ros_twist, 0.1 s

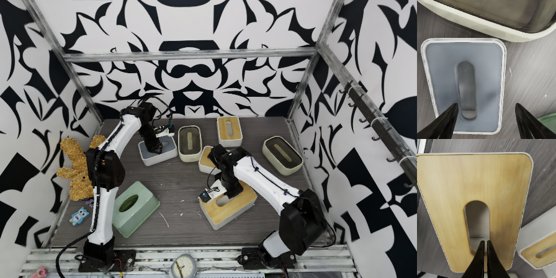R 212 -154 127, 2 4 -100, 87 50 3, 6. L 471 166 99, 8 -16 -98, -92 -38 -2, 78. Camera -133 -87 888, 63 0 -77, -1 -100 -1

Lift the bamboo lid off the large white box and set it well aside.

right_twist: {linear: {x: 0.004, y: 0.000, z: 0.002}, angular: {x: 0.00, y: 0.00, z: 0.00}}
right_gripper: {position: 0.005}
left_twist: {linear: {x: 0.001, y: 0.000, z: 0.005}, angular: {x: 0.00, y: -0.02, z: -0.03}}
left_gripper: {position: 0.077}
